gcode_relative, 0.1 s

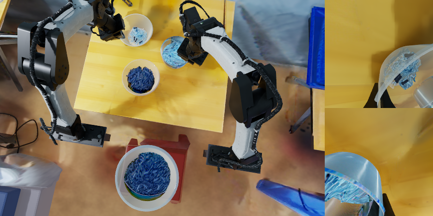R 356 -71 43, 3 8 -100, -36 -93 -9, 5. L 415 210 37, 13 -35 -93, 40 -84 37, 4. Camera 2 -9 849, 17 1 -98, 16 -99 2

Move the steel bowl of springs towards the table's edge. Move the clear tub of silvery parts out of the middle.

T1 G91 G1 X0.2 Y0.0 Z6.5 A0.0 B0.0 C0.0 S0.0
T2 G91 G1 X0.3 Y0.4 Z6.3 A0.3 B-0.1 C0.0 S0.0
